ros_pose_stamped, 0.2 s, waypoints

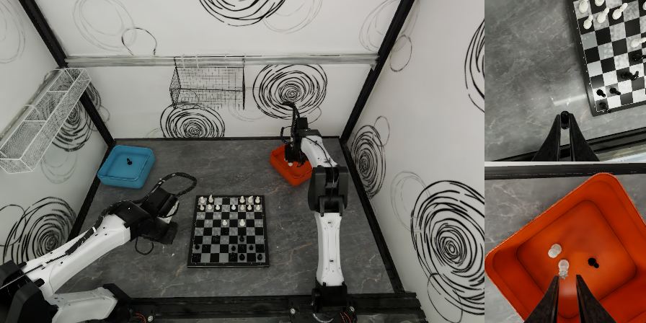R 572 -300 56, 38 -1 -92, -3 -100 0, 23. L 215 179 110, 27 -6 -96, -28 -96 -1, 12. Camera -135 -55 896, 64 -2 -77, -2 -100 0
right_pose: {position: {x: 0.5720, y: -0.2999, z: 0.0564}, orientation: {x: 0.981, y: -0.012, z: 0.194, w: 0.003}}
right_gripper: {position: 0.0230}
left_pose: {position: {x: 0.2152, y: 0.1792, z: 0.1103}, orientation: {x: 0.980, y: -0.139, z: 0.139, w: 0.012}}
left_gripper: {position: 0.0122}

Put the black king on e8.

right_pose: {position: {x: 0.5743, y: -0.2959, z: 0.0796}, orientation: {x: 0.977, y: -0.009, z: 0.215, w: 0.002}}
right_gripper: {position: 0.0228}
left_pose: {position: {x: 0.2229, y: 0.1478, z: 0.1243}, orientation: {x: 0.963, y: -0.081, z: 0.255, w: 0.023}}
left_gripper: {position: 0.0080}
